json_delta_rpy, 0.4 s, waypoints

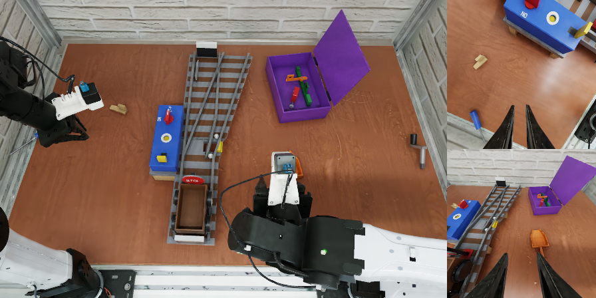R 197 -95 164, 86 3 -50, 5 -100 2, 45. L 315 332 142, 14 -32 -94, -88 -48 3, 16. Camera -6 6 716, 44 0 -90, 1 -100 0

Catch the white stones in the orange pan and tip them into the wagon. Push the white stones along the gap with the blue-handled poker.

{"right": {"position": {"x": 1.7, "y": -45.8, "z": -36.7}, "rotation": {"roll": 0.5, "pitch": 6.0, "yaw": 3.4}, "grip": 0.41}, "left": {"position": {"x": 31.0, "y": 62.9, "z": -15.5}, "rotation": {"roll": 12.4, "pitch": 6.3, "yaw": 8.5}, "grip": 0.29}}
